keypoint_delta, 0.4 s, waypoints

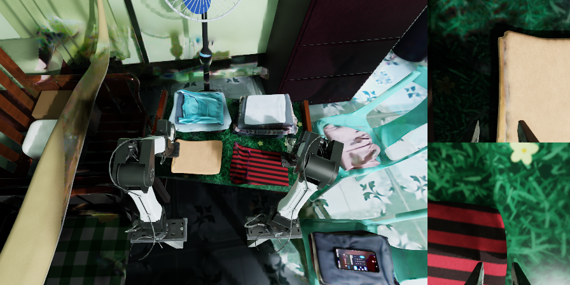R 350 1001 450, 0 96 29, 100 1 -2, 28. L -195 966 484, 2 94 33, 100 -1 -5, 37. Camera 1029, 0 88 48, 100 0 0

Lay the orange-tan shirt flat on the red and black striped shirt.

R463441501497500502506500502 L501500500504500501495500501
